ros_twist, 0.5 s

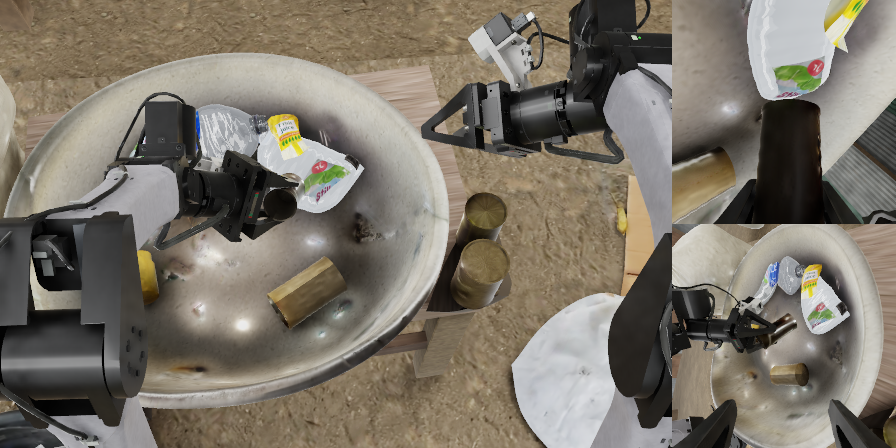R 425 -90 266, 19 79 -58, 37 -61 -70, 69. L 417 113 127, 32 -69 -65, 69 -30 66, 44. Camera -2 20 863, 46 3 -89, 2 -100 -2

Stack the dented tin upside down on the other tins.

right_twist: {linear: {x: 0.030, y: 0.093, z: -0.040}, angular: {x: 0.16, y: 0.12, z: -0.01}}
right_gripper: {position: 0.068}
left_twist: {linear: {x: -0.001, y: -0.009, z: 0.022}, angular: {x: 0.05, y: -0.41, z: -0.14}}
left_gripper: {position: 0.000}
